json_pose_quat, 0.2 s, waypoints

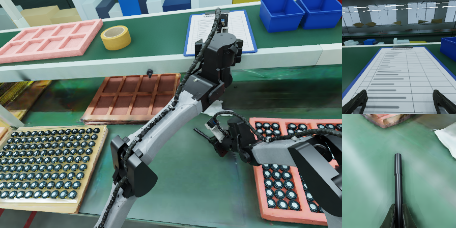R 439 -12 13, 50 62 -61, 77 -63 -1, 12. L 567 -23 389, 100 2 -1, 2 -100 -4, 93. Camera -1 5 708, 63 19 -75, 12 -98 -15
{"right": {"position": [0.439, -0.012, 0.013], "rotation": [0.192, -0.812, -0.383, -0.397], "gripper": 0.012}, "left": {"position": [0.567, -0.023, 0.389], "rotation": [0.020, -0.711, 0.008, -0.703], "gripper": 0.093}}

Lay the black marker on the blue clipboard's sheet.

{"right": {"position": [0.439, -0.012, 0.014], "gripper": 0.010}, "left": {"position": [0.580, -0.021, 0.376], "rotation": [0.029, -0.717, 0.016, -0.696]}}
